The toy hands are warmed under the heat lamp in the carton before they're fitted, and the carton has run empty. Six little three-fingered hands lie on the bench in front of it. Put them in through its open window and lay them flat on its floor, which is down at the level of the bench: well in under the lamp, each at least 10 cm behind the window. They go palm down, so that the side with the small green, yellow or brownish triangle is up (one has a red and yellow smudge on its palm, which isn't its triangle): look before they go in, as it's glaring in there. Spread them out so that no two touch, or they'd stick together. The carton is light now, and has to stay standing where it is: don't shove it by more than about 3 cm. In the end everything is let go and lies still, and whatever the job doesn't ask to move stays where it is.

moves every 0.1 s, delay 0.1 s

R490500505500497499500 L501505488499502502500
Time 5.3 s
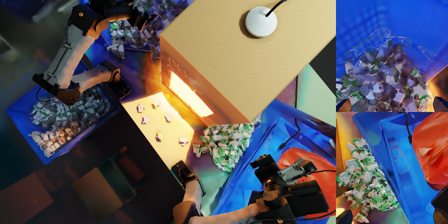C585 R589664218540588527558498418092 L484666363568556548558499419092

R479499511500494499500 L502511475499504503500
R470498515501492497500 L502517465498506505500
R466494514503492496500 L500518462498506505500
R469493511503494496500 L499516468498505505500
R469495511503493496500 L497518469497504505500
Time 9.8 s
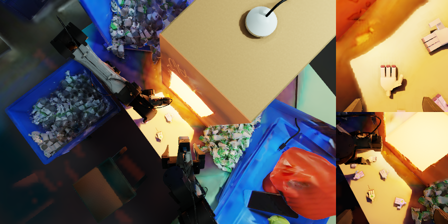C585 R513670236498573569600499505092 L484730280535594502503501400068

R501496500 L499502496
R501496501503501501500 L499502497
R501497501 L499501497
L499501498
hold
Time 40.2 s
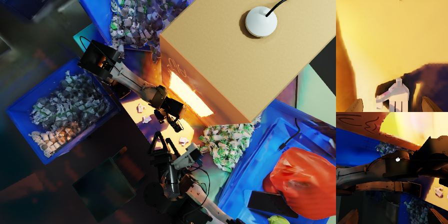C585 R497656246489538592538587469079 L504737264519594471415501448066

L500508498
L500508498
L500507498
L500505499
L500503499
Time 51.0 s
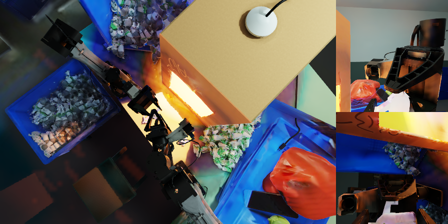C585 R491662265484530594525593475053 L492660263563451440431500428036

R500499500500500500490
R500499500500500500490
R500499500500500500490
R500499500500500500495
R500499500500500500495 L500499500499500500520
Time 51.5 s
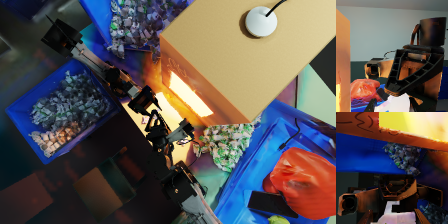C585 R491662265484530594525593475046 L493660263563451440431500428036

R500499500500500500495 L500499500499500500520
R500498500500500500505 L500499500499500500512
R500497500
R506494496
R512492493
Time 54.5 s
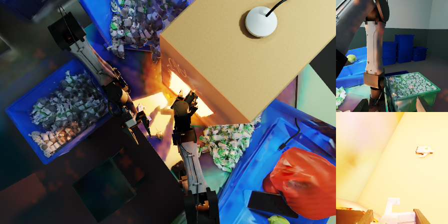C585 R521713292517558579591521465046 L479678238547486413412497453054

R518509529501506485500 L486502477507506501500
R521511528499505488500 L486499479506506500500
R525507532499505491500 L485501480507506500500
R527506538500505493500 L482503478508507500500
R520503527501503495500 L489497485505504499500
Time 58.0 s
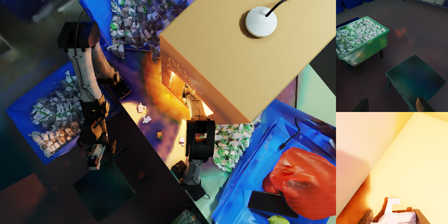C585 R538738334524563574596495473046 L436699213503543410400500497054

hold
hold
hold
R500500500500500500515
R500500500500500500515
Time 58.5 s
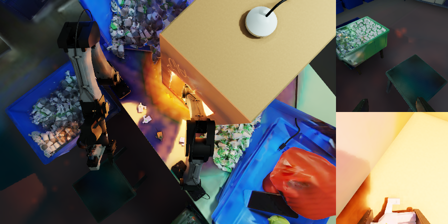C585 R538738334524563574596495473049 L436699213503543410400501497054

R500493500500500500509
R500487499
R500481500
R500475500
R500473500
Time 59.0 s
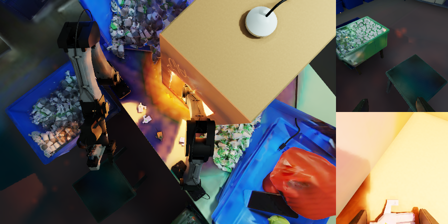C585 R538738333524564573596494473060 L436699213503543410400501497054

R500471501
R496469493504500500500
R493467484504500500500
R493462472507504501500
R493458466511509502500
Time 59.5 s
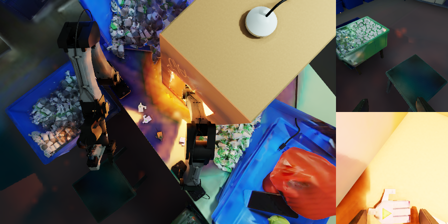C585 R538737329524566571596494473060 L436699213503543410400501497054

R494462471510510502500
R493464469510512502500
R494465466511513502500
R495466462511514502500
R491465462510512502500
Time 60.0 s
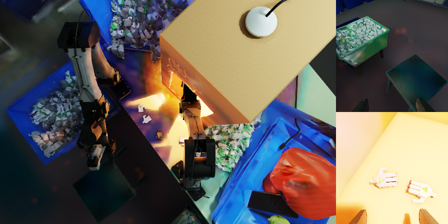C585 R536728316530560574593499463060 L436699213503543410400501497054

R487466461508511502500
R484468460507509501500
R488474469505507501500
R488478468502504500500
R485482465500502500500
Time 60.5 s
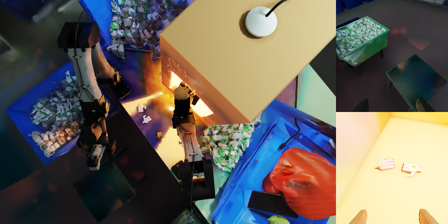C585 R530720303535556575590503456060 L436699213503543410400501497054

R479481460499500500500
R483480470
R483484471501498500500
R480490467499496500500
R475493461496493499500
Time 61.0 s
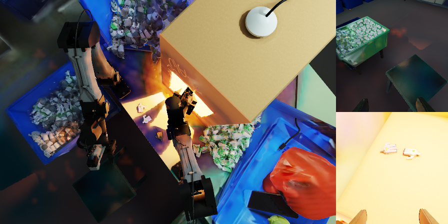C585 R522717291532560573591502459060 L436699213503543410400501497054

R480490471499495500500
R481493472500494500500
R479498468499492500500
R475503461497489499500
R481500470499492500500
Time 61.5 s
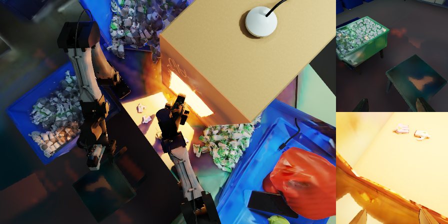C585 R512717279523565573595499470060 L436699213503543410400501497054

R482502470499491500505
R481505466498490500505
R478509460497487500500
R483505470499490501500
R484507470499490501500
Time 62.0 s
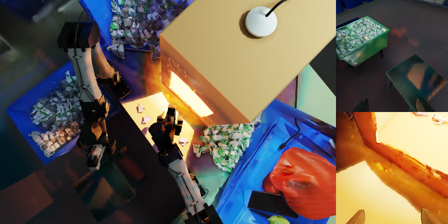C585 R504720267513567573599497485064 L436699213503543410400501497054

R484510465499488501500
R481513459498486501500
R487509468498490501500
R488509470499490501500
R489510469499489501500
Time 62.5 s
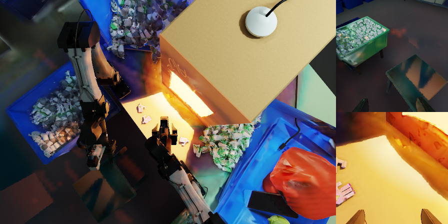C585 R497724255501570572600497502064 L436699213503543410400501497054

R489512468499489501500
R491510473499490501500
R495508479499493501500
R497507482499494500500
R497506484499495500500
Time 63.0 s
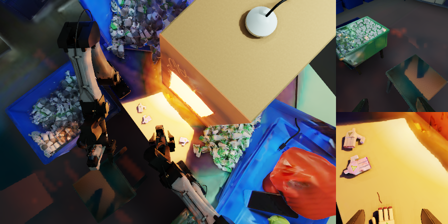C585 R492728245490571570599498516064 L436699213503543410400501497054

R498506484499495500500
R499506486500496501500
R499506487500496501500
R499506487500496501500
R498504488500496501500
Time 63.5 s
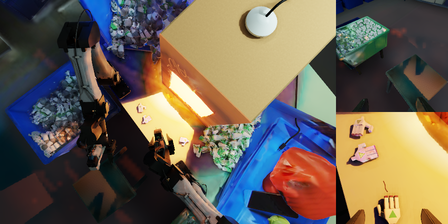C585 R491730241486571569598498522064 L436699213503543410400501497054

R499503490
R500503492
R502503494
R503503495
R503503495
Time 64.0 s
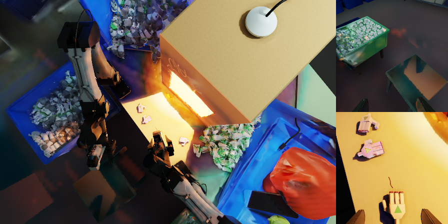C585 R490730239484571568597499525064 L436699213503543410400501497054

R503503495
R502502496
R502500498
hold
hold
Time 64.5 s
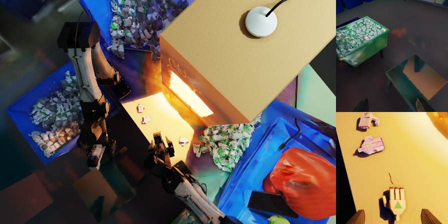C585 R490731238483572568597500525064 L436699213503543410400501497054

hold
hold
R500503502
R499506504
R498508505
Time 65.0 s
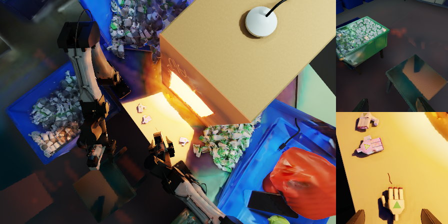C585 R490731238483571568597499525064 L436699213503543410400501497054

R499510505
R499510504
R500511505
R501510505
R501511505
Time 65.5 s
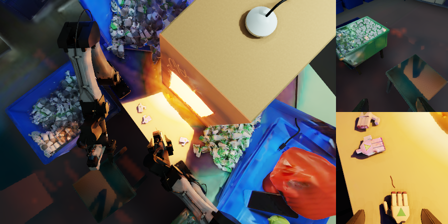C585 R489734240483570569597500524064 L436699213503543410400501497054

R500510505
R499511504498498498500
R500508503498498498500
R500508502498498499500
R499507503
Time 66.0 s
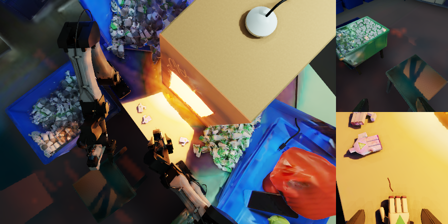C585 R489737241484571569597499523064 L436699213503543410400501497054

R499508503
R499508502499498499500
R499506502
R500504501498498499500
R500503501
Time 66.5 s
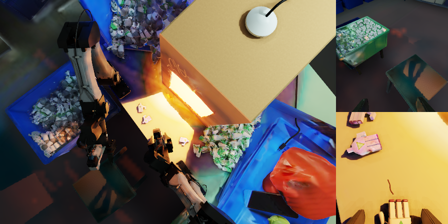C585 R489739242484570569597499523064 L436699213503543410400501497054

R499502501
R499502501
hold
hold
R499500500500499500495
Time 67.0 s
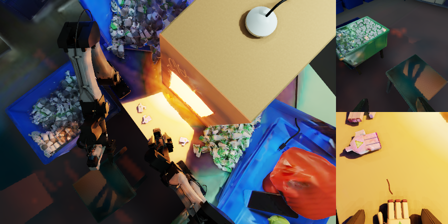C585 R489740242483571568597499524064 L436699213503543410400501497054

R499500500500499500495
R499500500500499499490
R500500500500500499490
R501500500500500499490
R501500501500501499490
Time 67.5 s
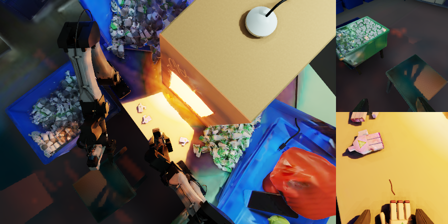C585 R488740242482571568597500526050 L436699213503543410400501497054

R501500500500501499490
R501500500500501499490
R502499500500501500490
R502500500501501500490
R501500500501501500490
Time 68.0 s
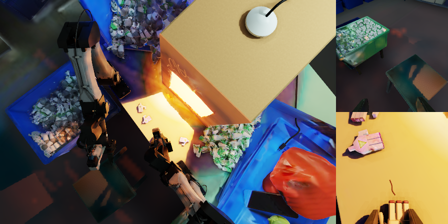C585 R488740242482572568597499526034 L436699213503543410400501497054

R501500500501501500495
R501500500500501500495
R501500500500500500495
R500500500500500501505
R500497500
R500494499
R499486500
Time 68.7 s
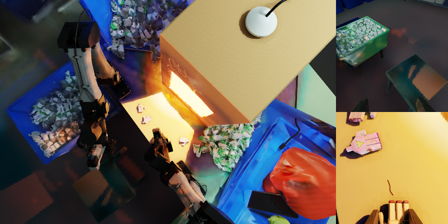C585 R489740242484572568597498525034 L436699213503543410400501497054

R497479502
R498469512503505503500
R498458524505511506500
R502455536508518508500
R508457540509523508500
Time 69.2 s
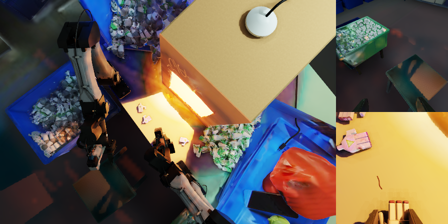C585 R493734243491574566598495520034 L436699213503543410400501497054

R514462540509525507500
R518466539508526506500
R520466539508526506500
R522465539509526506500
R514472529508519506500
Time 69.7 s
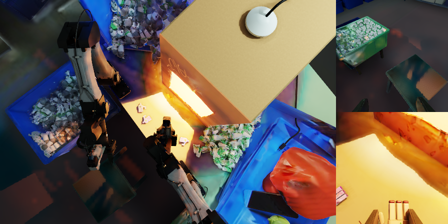C585 R500724256511570571599497488034 L436699213503543410400501497054

R515473529509519506500
R519473530508520505500
R516475527508517505500
R517473528509517505500
R521473530509519505500
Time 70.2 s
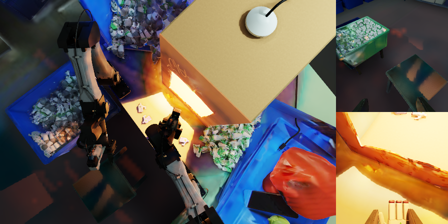C585 R508718265526566570593501464034 L436699213503543410400501497054

R517476527509516505500
R520476528510518505500
R524476530510520505500
R520478526510516505500
R522481527511517505500
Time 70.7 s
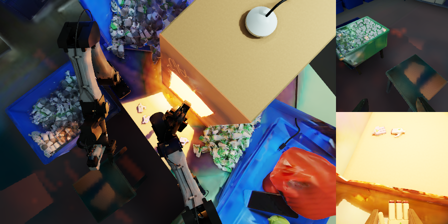C585 R517713274540563567583507444034 L436699213503543410400501497054

R525484530511519505500
R520485529511516505500
R522490529510514504500
R524496531509513504500
R530501535507515504500
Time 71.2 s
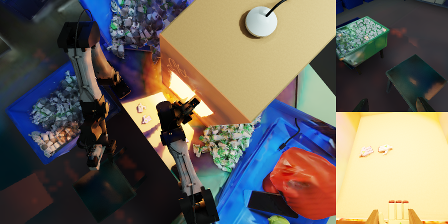C585 R526712283551559562570514430034 L436699213503543410400501497054

R520499525506510503500
R522499523505508503500
R526500524505508502500
R533505528503509502500
R523504522502505502500
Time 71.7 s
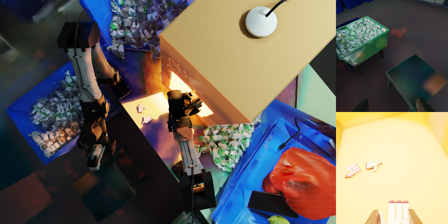C585 R538717290559559555558516420034 L436699213503543410400501497054

R522504524501504501500
R524504528500504500500
R529508533499505499500
R520505525499503499500
R518506526498503497500
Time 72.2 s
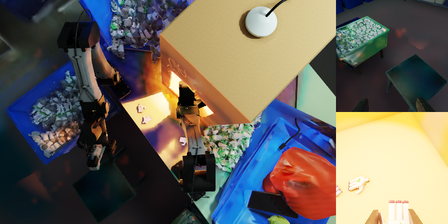C585 R549724297565561546550512414034 L436699213503543410400501497054

R520507531497504495500
R522509531497505494500
R526510524496505494500
R525507519497504495500
R524504518498503495500
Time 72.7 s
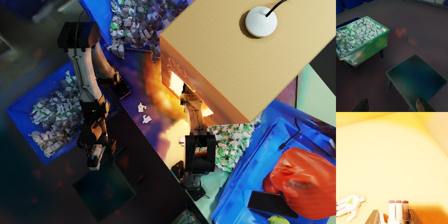C585 R556731306570561538545504411034 L436699213503543410400501497054

R521503515499503496500
R515501512499502497500
R510502510
R507502509
R505504508
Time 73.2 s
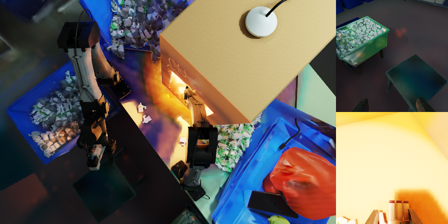C585 R561735308572560533542499409034 L436699213503543410400501497054

R505503508
R505501507
R505502507
R505504506
R505505505
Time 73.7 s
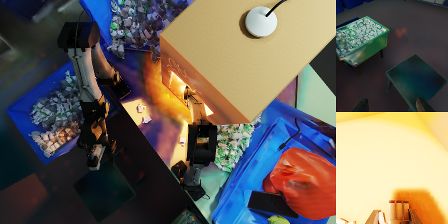C585 R561737309573560534542500409034 L436699213503543410400501497054

R505503505
R505501504
R505500504
R505500504
R505499504
R505500504
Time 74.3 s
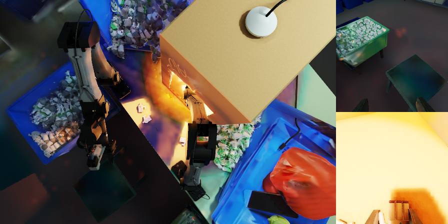C585 R561738309573560534542500409034 L436699213503543410400501497054

R504500503
R503500503
R501500503
R501500502
R500500502
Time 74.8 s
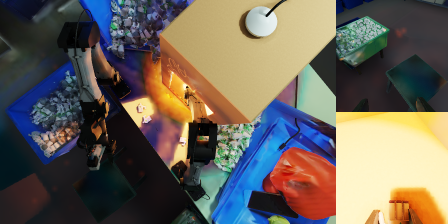C585 R563738309574559534542499409034 L436699213503543410400501497054

hold
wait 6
R499499501500499500515
R499499500500499500515
R499492500500499500509
R500486499
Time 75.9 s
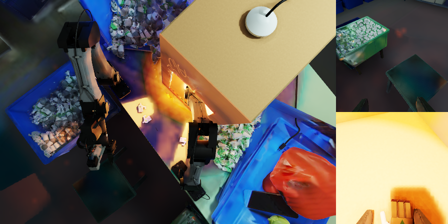C585 R563738310573559534543500409048 L436699213503543410400501497054

R500480499
R500473500
R500471501
R500469502504500499500
R489467498505500499500
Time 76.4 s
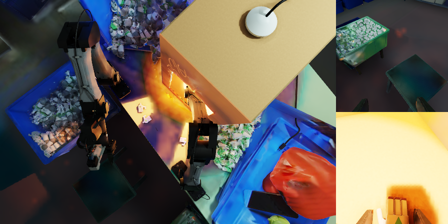C585 R562738309573561532543496410048 L436699213503543410400501497054

R476465492506500499500
R472458483508496502500
R470456473509492505500
R471460468508490506500
R469464471507488506500
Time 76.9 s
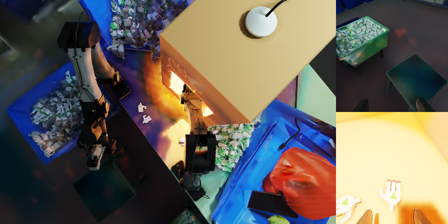C585 R556729303569562538547501412048 L436699213503543410400501497054

R466473475505487504500
R461479478503487502500
R458481480502488501500
R456481480502488500500
R469484483501492500500
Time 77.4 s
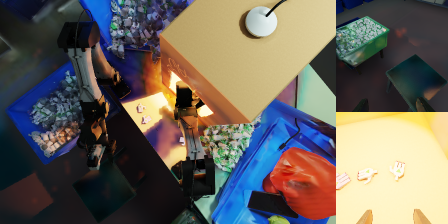C585 R542720296559562551560508420048 L436699213503543410400501497054

R470486483500493500500
R466488482500493500500
R458487482501492500500
R470487485502495500500
R473489484501495499500
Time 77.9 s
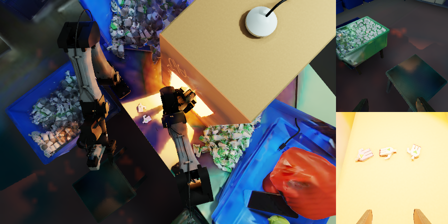C585 R526717293551564557571506429048 L436699213503543410400501497054

R470490483500494498500
R461488483501491498500
R471487488502494499500
R473488488502493499500
R470489488501491499500
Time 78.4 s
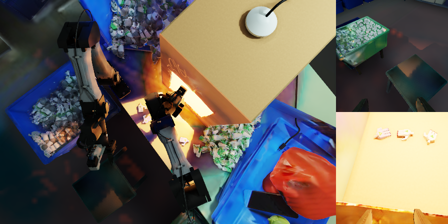C585 R513718288545566559579501439048 L436699213503543410400501497054

R463490487501488499500
R461493486500485500507
R460497485498482500507
R470497486498485500500
R470502484498482500505
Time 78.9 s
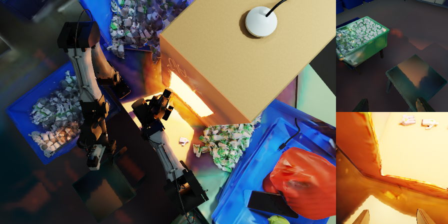C585 R498719285535568564588499453054 L436699213503543410400501497054

R468505483498479500505
R464509480497475499507
R464511479496473498505
R466512478497473498506
R469512479497474498500
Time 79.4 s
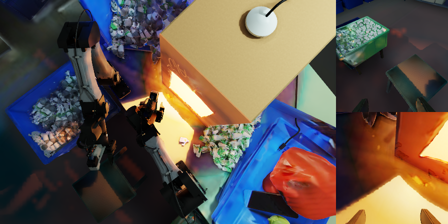C585 R484723282516570570598500479064 L436699213503543410400501497054

R478508481498480498500
R482506482498482499500
R483506483499483499500
R484506483499484499500
R486505484499486499500
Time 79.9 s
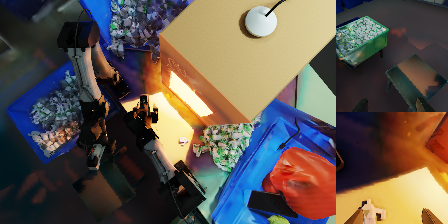C585 R475728278499571570600499502067 L436699213503543410400501497054

R490503486499489499500
R492503486499490499500
R492504486500491500500
R492505486500491500500
R492506485499491499500
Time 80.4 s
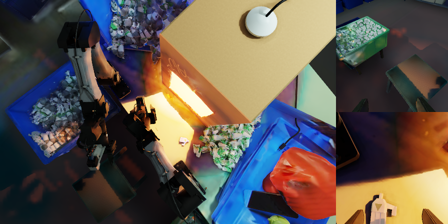C585 R471729277491571570599499513067 L436699213503543410400501497054

R493506486499491499500
R495505487499493499500
R498505487499495499500
R500504488499497499500
R500504489499497499500
